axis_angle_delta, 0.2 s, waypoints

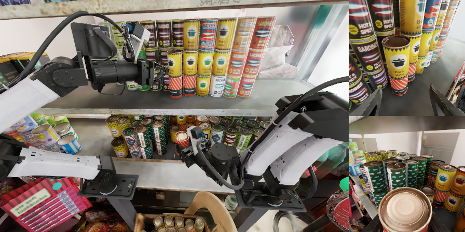R 119 16 171, 74 67 -3, 67 -74 0, 53. L 191 95 432, 70 -69 -18, -70 -71 1, 65. Camera -245 5 570, 79 8 -60, 8 -100 -4

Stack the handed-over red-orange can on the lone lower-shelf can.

right position: 0.6 0.6 -1.0; rotation: -0.35 -0.27 0.90 1.7; gripper: 4.0
left position: 1.4 0.3 -0.2; rotation: 0.63 0.34 0.69 3.3; gripper: 6.6
